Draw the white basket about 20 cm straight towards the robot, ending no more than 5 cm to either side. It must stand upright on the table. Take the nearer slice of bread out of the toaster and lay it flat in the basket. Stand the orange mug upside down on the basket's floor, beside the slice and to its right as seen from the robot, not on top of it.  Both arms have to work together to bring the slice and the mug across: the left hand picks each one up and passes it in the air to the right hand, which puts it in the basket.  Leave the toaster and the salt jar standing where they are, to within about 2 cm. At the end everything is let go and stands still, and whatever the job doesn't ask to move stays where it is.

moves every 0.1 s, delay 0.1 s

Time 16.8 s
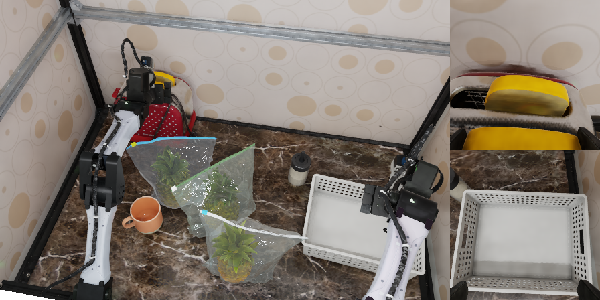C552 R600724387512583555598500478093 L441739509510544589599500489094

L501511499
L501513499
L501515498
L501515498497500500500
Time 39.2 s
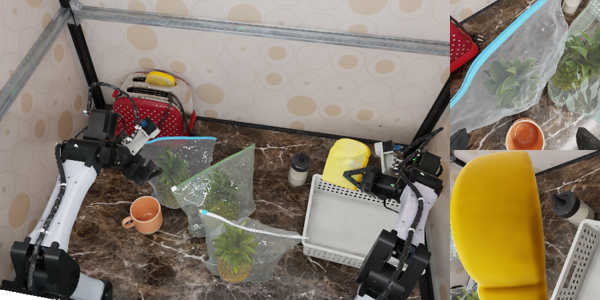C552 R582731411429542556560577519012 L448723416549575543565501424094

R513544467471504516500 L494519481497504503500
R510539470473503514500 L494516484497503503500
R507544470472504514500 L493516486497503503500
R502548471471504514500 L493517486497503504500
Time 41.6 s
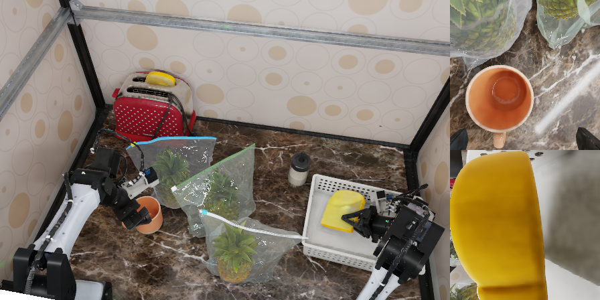C552 R588777404424548544546587484012 L440754399537590522557497418094

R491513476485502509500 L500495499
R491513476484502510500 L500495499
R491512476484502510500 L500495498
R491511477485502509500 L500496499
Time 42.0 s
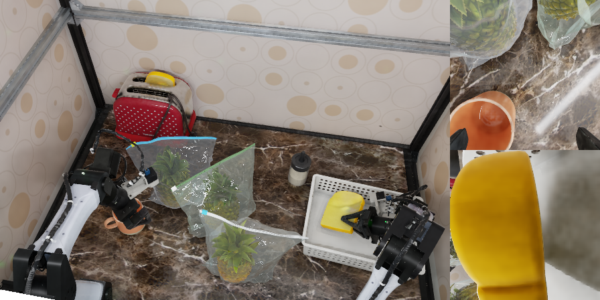C552 R588779403424548544545587482012 L439754399537590523557498418094

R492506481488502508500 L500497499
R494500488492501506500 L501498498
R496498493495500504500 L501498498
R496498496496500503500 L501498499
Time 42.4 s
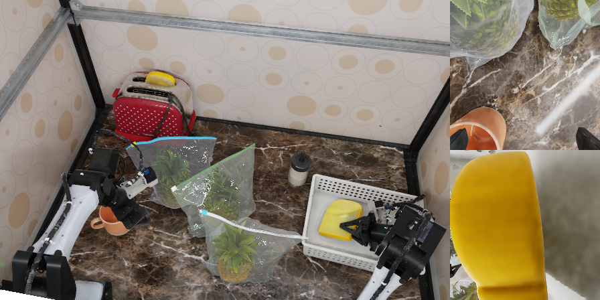C552 R587781399422548541540588473012 L439753399537590524557498418094

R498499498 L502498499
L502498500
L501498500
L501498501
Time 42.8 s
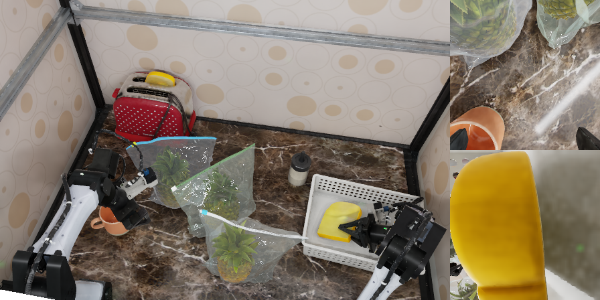C552 R586781398421547539538588470012 L439753398537590523557498418094

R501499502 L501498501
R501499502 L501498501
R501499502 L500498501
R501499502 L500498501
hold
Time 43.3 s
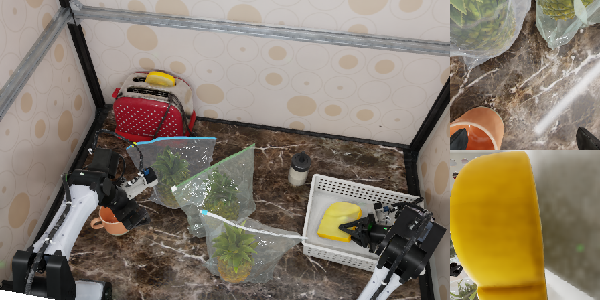C552 R586781398421547539538588470012 L439753398538590523557497418094

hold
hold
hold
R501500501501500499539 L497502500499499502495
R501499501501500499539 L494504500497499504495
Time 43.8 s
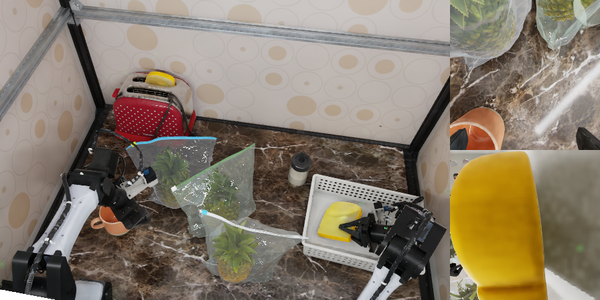C552 R586781398421547539538588470020 L439753398538590523557498418093

R501499500501500499523 L486509500494498508492
R500498500 L478514500492496512492
L468522499488495516492
R500498500 L463527497486494519492
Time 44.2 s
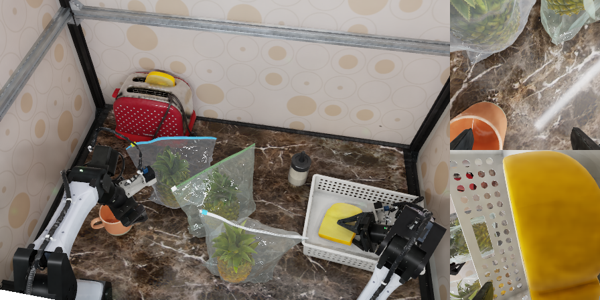C552 R586781398421547539538588471050 L437753399533592521558497419083

R500498500 L464529497486495519492
R500498500 L468530497487496517492
R503497499500500498500 L475531497490497514492
R505497497499501496500 L482532497493498511492
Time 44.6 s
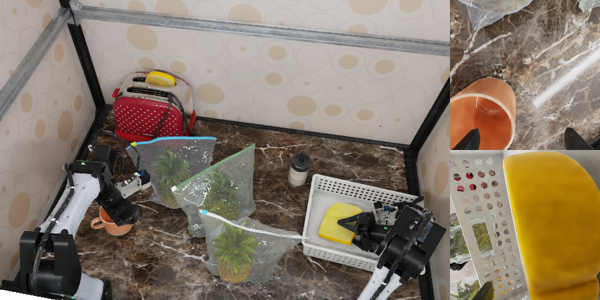C552 R586781398421548539538588471050 L428760399519598511563497422071

R510495495498501492500 L488532497495499508494
R516492492497502489500 L491533497496499505500
R520483490499503486500 L494528498497499504500
R522476489500504484500 L495523499498499504500
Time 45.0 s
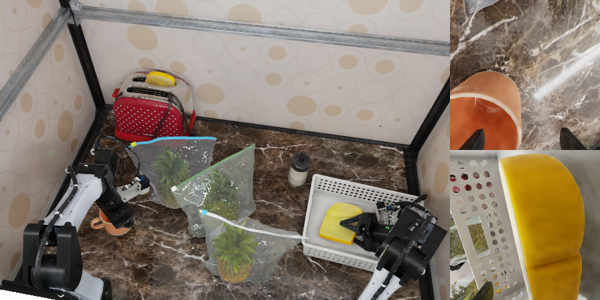C552 R589780397425554539544584469050 L426767398514599508563498423065

R517466491504505485500 L495518499497500504500
R512460492507505487500 L495515498497500503500
R506467494506504491500 L495514496496500503500
R504466498508503493540 L495513495496500503500
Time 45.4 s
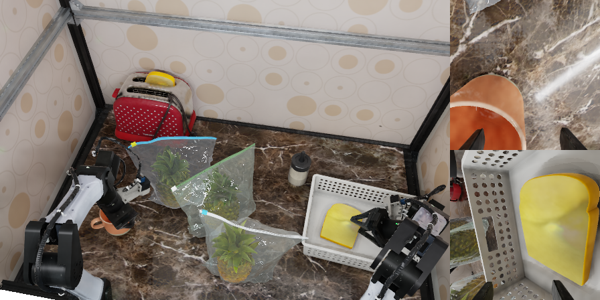C552 R595768395437562546556578472050 L426769399514599509564499423065

R502466500510502495540 L495513494496499503500
R501463501512502495523 L495513494496499503500
R500457504515501494500 L496511494496500503500
R499452507518500494500 L497507496498500502500
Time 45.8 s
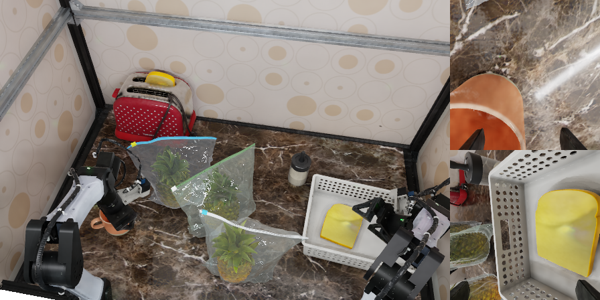C552 R596758395443563553562575477091 L425771399512599507564498423065

R498456508517500495500 L498503499
R500453511519500495500
R501453512520499494500
R501453513520499494500
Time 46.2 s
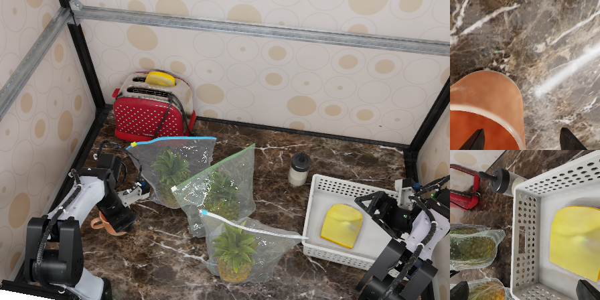C552 R595747396447558561566574487092 L425772398511599506564498423065

R501463510516499495500
R500467509514499496500
R500471508512499497500
R500471508512499496500
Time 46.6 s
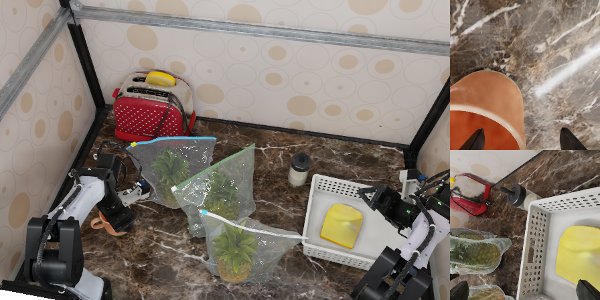C552 R596739398449553568569572496092 L425772398511599506564498423065

R500471508512499496500
R501473507512499496500
R501476506510499497500
R501478506510499497500
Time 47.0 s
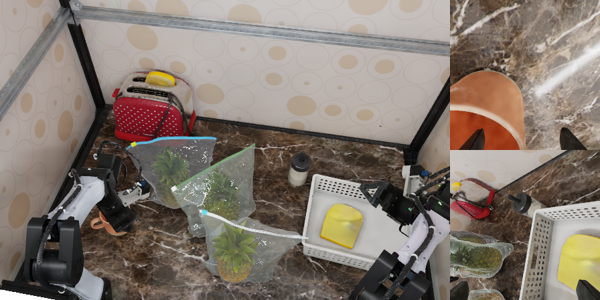C552 R596734399451551571571570500092 L425772398511599506564498423065

R500478506510499497500
R500477506510499497500
R500478505509499497500
R500481504508499497500
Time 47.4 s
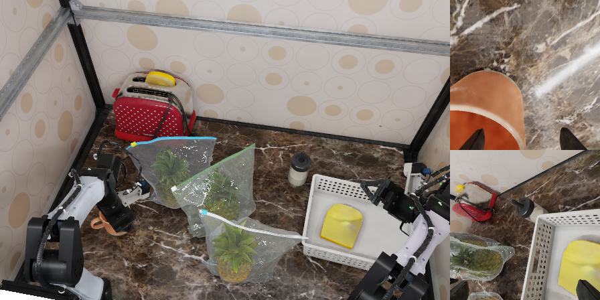C552 R596732400451549573572569502092 L425772398511599506564498423065

R500483504507498498500
R500485504507498498500
R500485503507498498500
R499488503506499498500
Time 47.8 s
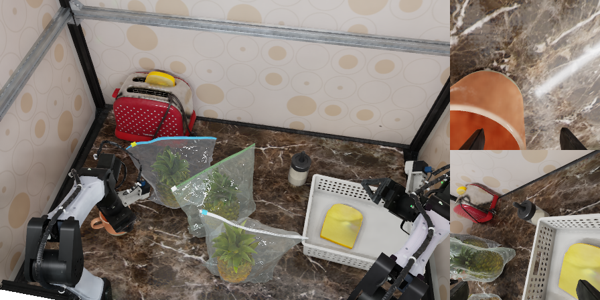C552 R596730400452548573573569503092 L425772398511599506564498423065

R499489503506499498500
R499490502505499498500
R499492501504499499500
R500496501
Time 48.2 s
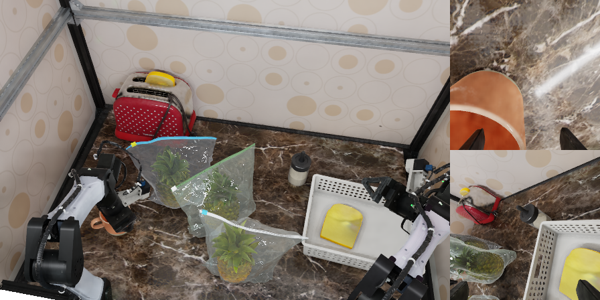C552 R596728401452545575573568506092 L425772398511599506564498423065

hold
hold
hold
hold
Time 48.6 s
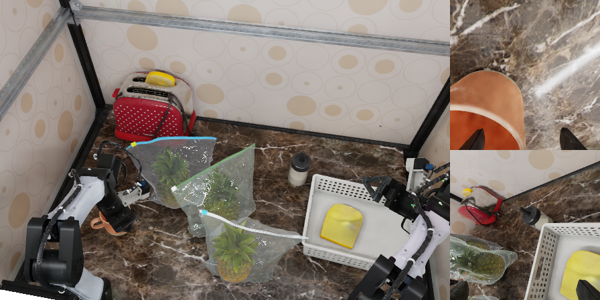C552 R596727401451544575573568508092 L425772398511599506564498423065

L500499500500500500460
L500499500500500500460
L500499500500500500460
L500499500500500500475
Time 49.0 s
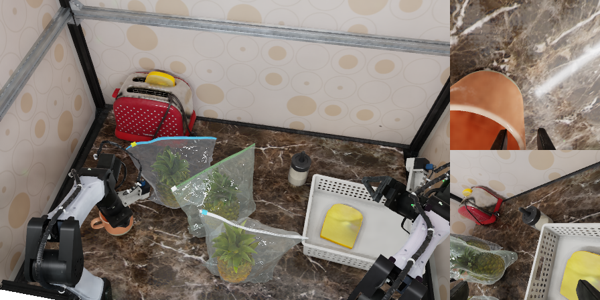C552 R596727401451544575573567508092 L425772398511599506564498423020

L500499500500500500487
L500500500500500500493
L500500500500500500493
L500500500500499500493
L500494500
L500489500
L502477500501498499493
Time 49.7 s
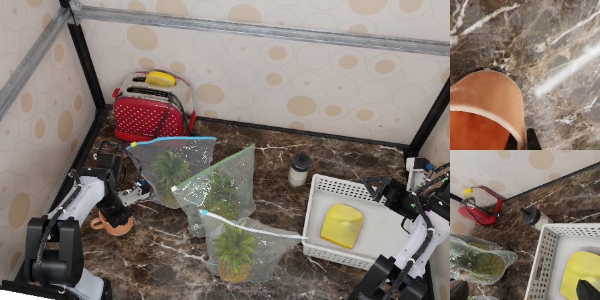C552 R596727401451544575573567508092 L425772398511599506564498423008

L503464501503497497493
L506451504507494494493
L508444507511491492493
L507455506509492493493
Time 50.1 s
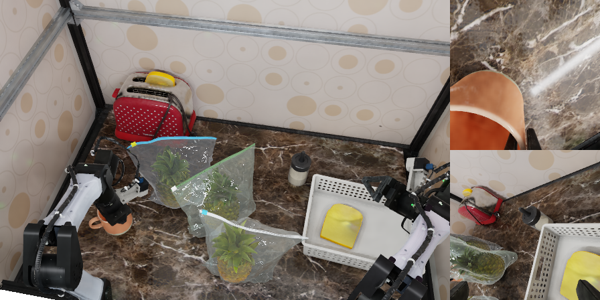C552 R596727401451544575573567508092 L425764396513599506565496424008

L510458503510489490493
L512457501510486487493
L510464503510488489493
L512456506513487487493
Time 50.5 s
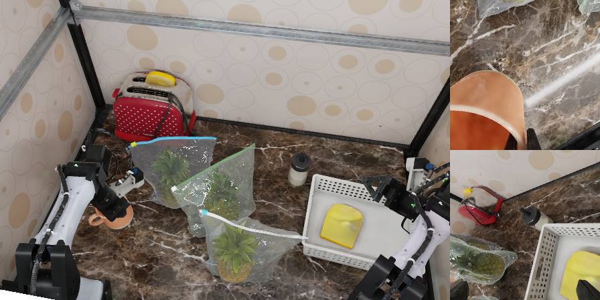C552 R596727401451544575573567508092 L428754395521597514572495431008

L514452508515485485493
L512460509512488488493
L513454509514487487493
L514450510515486485493
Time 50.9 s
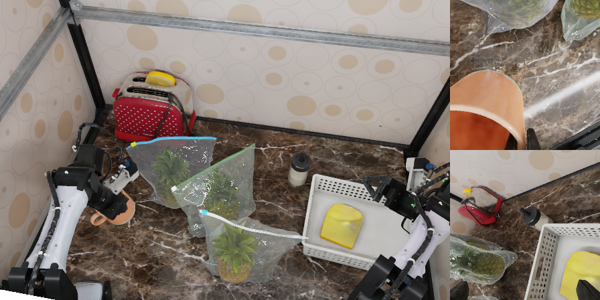C552 R596727401451544575574567508092 L430744394528593525580492440008

L512458510514488488493
L514451510516488486493
L516447511517487484493
L515453513515490487493
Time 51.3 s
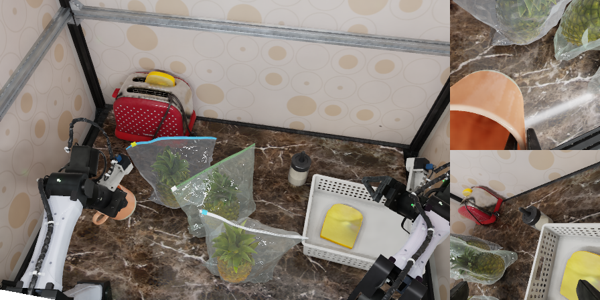C552 R596727401451544575573567508092 L433736393533587536586487451008

L517448515517491485493
L518444518519491483493
L516448519518492484493
R496498500501499500500 L518441522521493482493
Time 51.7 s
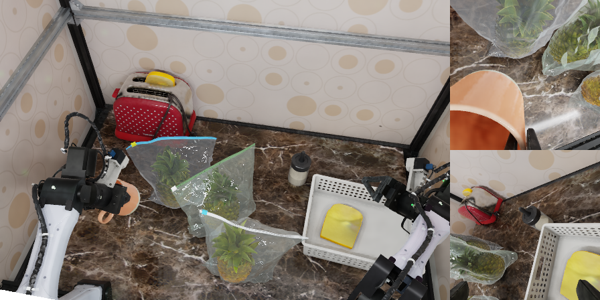C552 R596727401451544575573567508092 L436728392538581544589480460008

R492496500502498499500 L521435525522494480493
R492496500503497499500 L520438525522496482493
R482490500506494499500 L522433526523497481493
R473484500510491498500 L522428526524496479493
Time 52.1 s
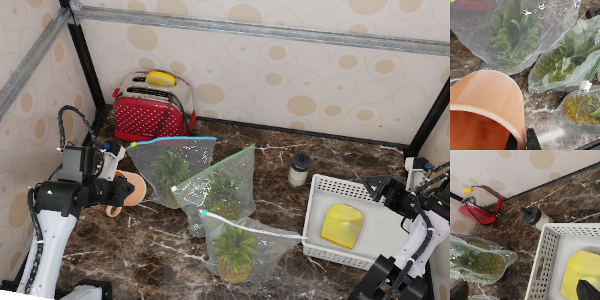C552 R595727401451544575574567509092 L440719394545572552589470465008

R472482500511491499500 L521431524524497481493
R463476499515488498500 L523424524526496478493
R456472499518485498500 L524417524528496476493
R464478499514488499500 L519425521526497480493
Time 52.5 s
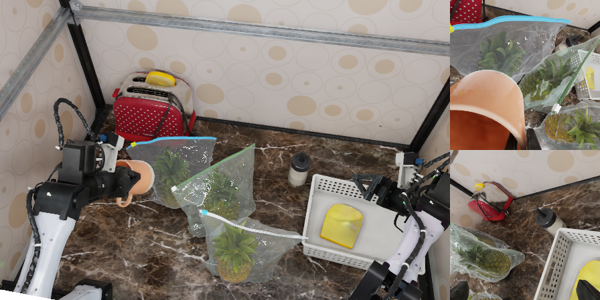C552 R587722402445539574574564522092 L445711398552561560585459468008

R461474499516487500500 L520422523526498479493
R459472500517486500500 L522419523526500477493
R466479499513488500500 L519425519524501481493
R465477499514487500500 L520428519523505481493
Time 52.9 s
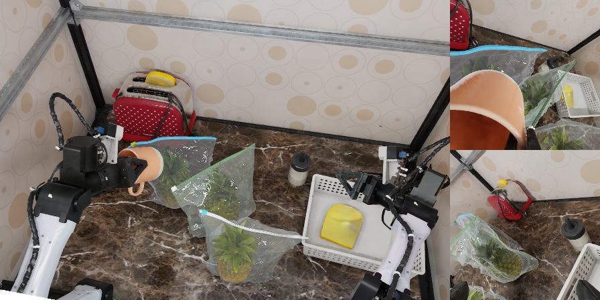C552 R575715403436529571571558541092 L450702401558548566579449467008

R467476499515488500500 L521431520521508482493
R467478498514488500500 L522435518521509483493
R461475497515487499500 L524437518520513482493
R462473498517487499500 L524437517520515482493
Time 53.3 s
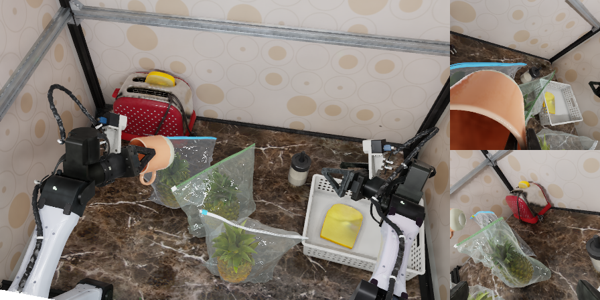C552 R565709404428522565566550556092 L456696405567539563570439463008

R465476498515488499500 L523439514520516483493
R464476497515488499500 L524439514520517483493
R464474498516487499500 L525438511520519482493
R466476497515488499500 L523438509521518483493
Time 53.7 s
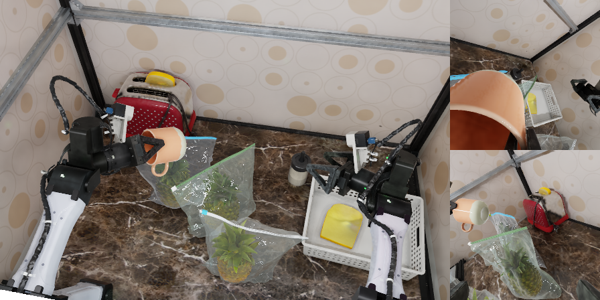C552 R554703404420514558558540571092 L461694410578530555557430457008

R465475497516488499500 L524438508521518483493
R464474498516488499500 L524439506521519483493
R467476499515489499500 L522440505521518485493
R467474500515488499500 L524443500520519485493
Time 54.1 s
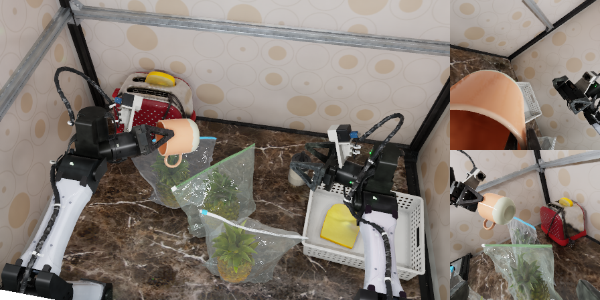C552 R542697404412508548548528583092 L467690414588519543541423451008

R466473501516488499500 L527444495519520485493
R468475500515489499500 L525447492518519487493
R468476500515489499500 L531450485516522487493
R469476500515490499500 L536453479515524487493
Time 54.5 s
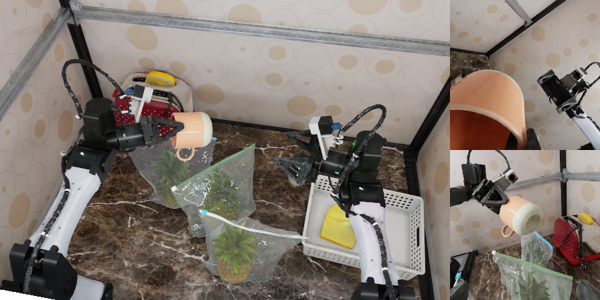C552 R531690404407504536536516592092 L473686416595509529524419447008

R474480500513492499500 L538456474514525488493
R482486499510494499500 L535459474514524489493
R489491500507497500500 L528460477514520489493
R494494501505498500500 L517462483515513490493
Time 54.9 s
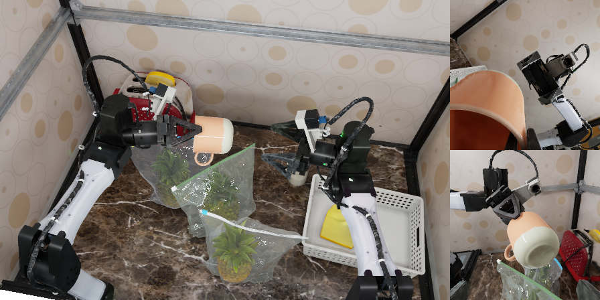C552 R523684404404501528528506596092 L485684411600502507506416447008

R495496501504499500500 L513463485515511491493
R497497501 L512465487514509492493
R498497500 L513468488513509492493
R498497500 L513471489513508492493
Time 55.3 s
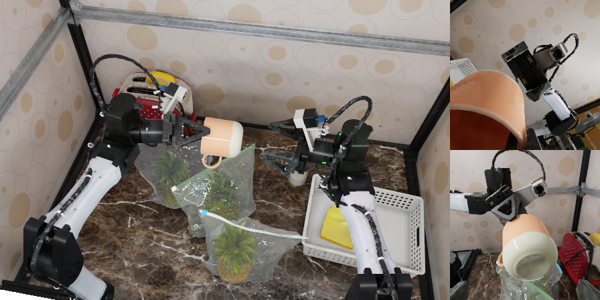C552 R522684405404501527527504596092 L489682408600498496496415447008

R498497500 L511472490513506492493
R498498500 L507472492513504492493
R498499500 L507472492513504493493
R499499501 L508473493513504493493
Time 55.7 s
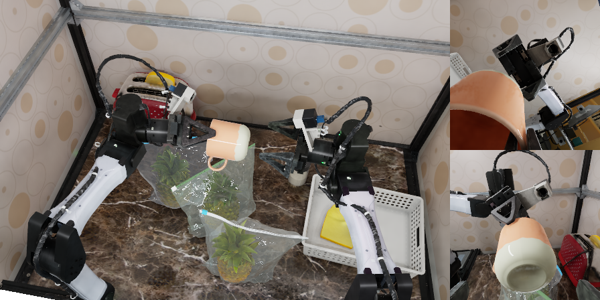C552 R522683404404501526526502596092 L492681406599496489491415448008

L509475493512504493493
L507475495512503493493
L504474496513501493493
L502473497513500493493
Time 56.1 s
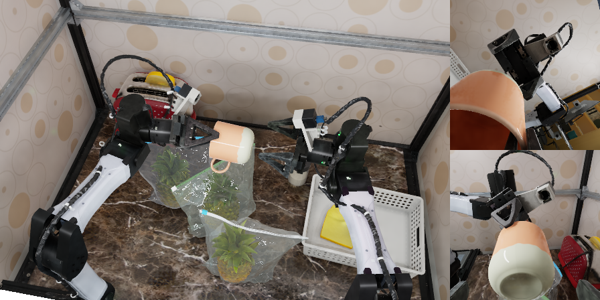C552 R522683404403500526526501597092 L494681405599496484488414450008

L502473497513499493493
L502474497513499493493
L502474497513499493493
L501477498512499494493
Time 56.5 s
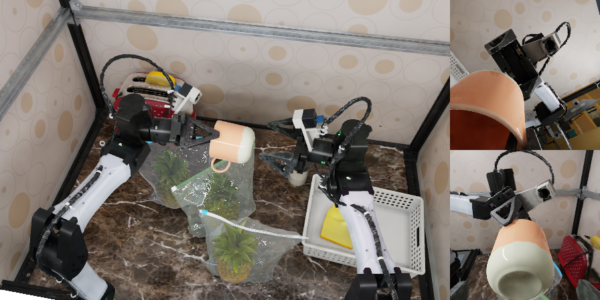C552 R522683404403500526526501597092 L494680404598495483487415448008

L500483499510498495493
L500490501507498496493
L501496503504498498493
L501499503
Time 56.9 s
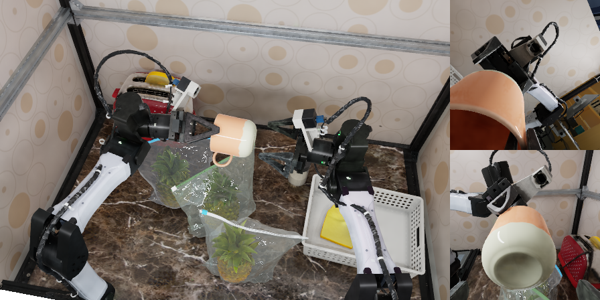C552 R522683404404500526526501596092 L494675403598492483483421441008

L501501503
L500501502
hold
hold
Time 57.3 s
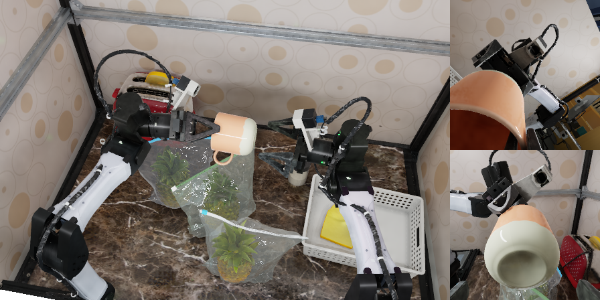C552 R522683404404500526526501596092 L494675404598491484483422440008

hold
hold
R497501501499499500500
R493501502499499499500
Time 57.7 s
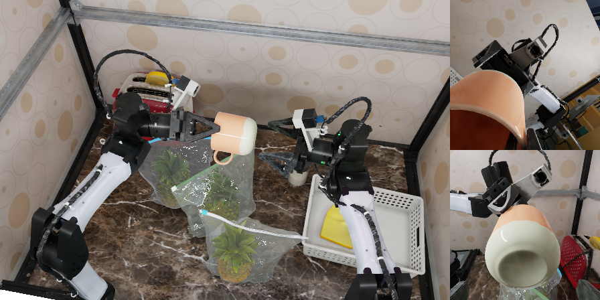C552 R522683404404500526526501596092 L494675404598491484483422439008

R485502504499498498500
R480503505
R478504506
R480505507
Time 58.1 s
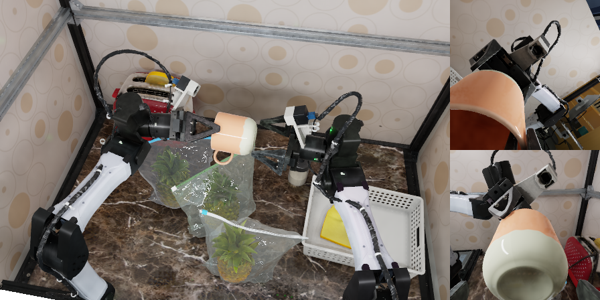C552 R516683405403501524524502597092 L494675404598491484483422439008

R484504507500501499500
R490502506
R492501505
R493501503
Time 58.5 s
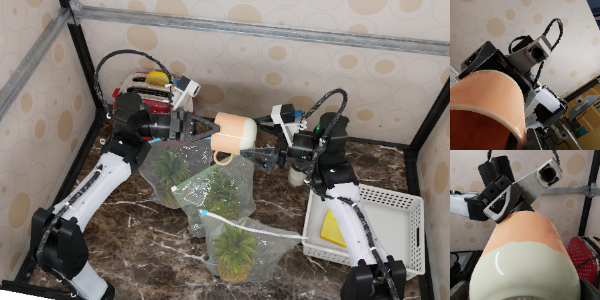C552 R511684407403502523523503597092 L494675404598492484484422440008

R492501503
R492501503
R494501503
R494501503
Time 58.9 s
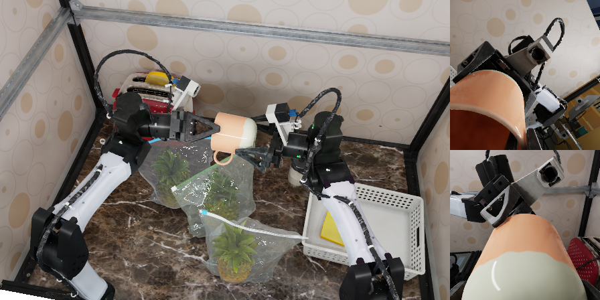C552 R508684408403503524524503597092 L494675404598492484484422440008

R494501503
R496500502
R498500501
R500500501501500499460
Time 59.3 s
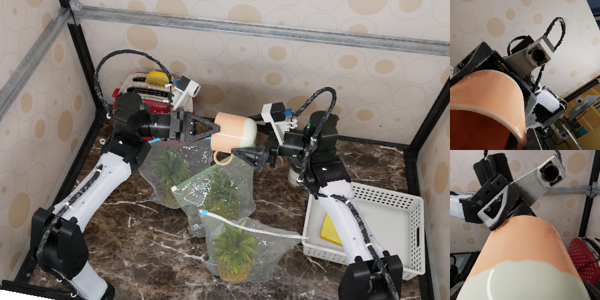C552 R506684408403503524524503597092 L494675404598492484484422440008

R501500501501500499460
R500500500501500499460
R501500500501500500460
R501500500501500500460
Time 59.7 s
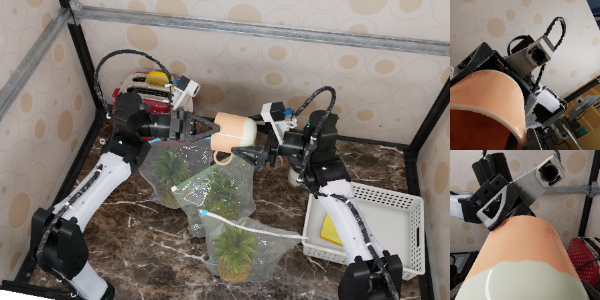C552 R506684408403503524524503597089 L494675404598492484484422440008

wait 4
L500500499500500500530
L500500499499500500530
L500500499499500500522
R501496498 L500502500
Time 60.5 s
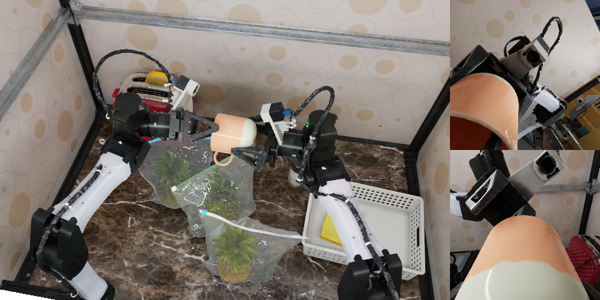C552 R506686409403504524524504597089 L494674404598491484483423438036

R501494498503500501490 L501504501
R500494498 L501503501
R500494498 L501503501
R501494498 L501503501
